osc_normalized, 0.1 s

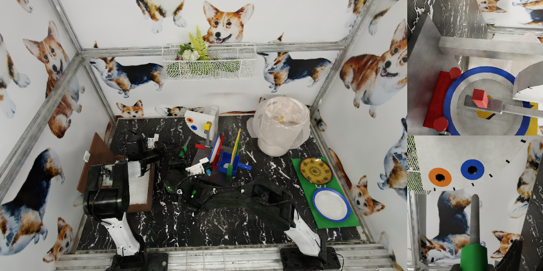R 346 146 215, 100 -5 -4, -5 -12 -99, 18. L 421 187 138, 48 -84 -25, 13 -22 97, 39. Camera -128 69 894, 63 -1 -77, -3 -100 -1

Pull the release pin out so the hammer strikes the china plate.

[0.005, 0.002, -0.011, -0.007, 0.001, 0.011, 1.00, 0.000, 0.000, 0.000, 0.000, 0.000, 0.000, 0.12]
